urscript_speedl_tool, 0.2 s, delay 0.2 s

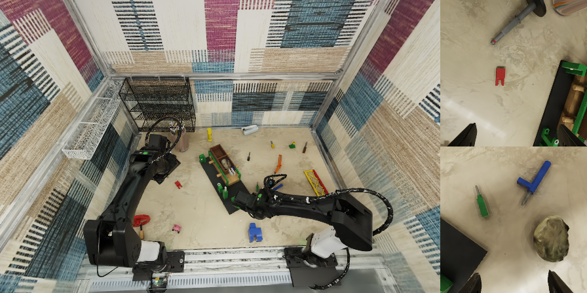R 190 810 326, 29 81 51, 89 -3 -46, 62. L -227 701 428, 3 92 39, 68 -30 67, 75. Camera 889, 0 78 63, 100 0 0

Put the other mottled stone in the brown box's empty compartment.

speedl(in_tool([-0.008, 0.033, 0.008, -0.02, 0.04, 0.01]), a=5) # right
rq_move(85) # right
speedl(in_tool([0.000, 0.000, 0.000, 0.00, 0.00, 0.00]), a=5) # left
rq_move(52) # left
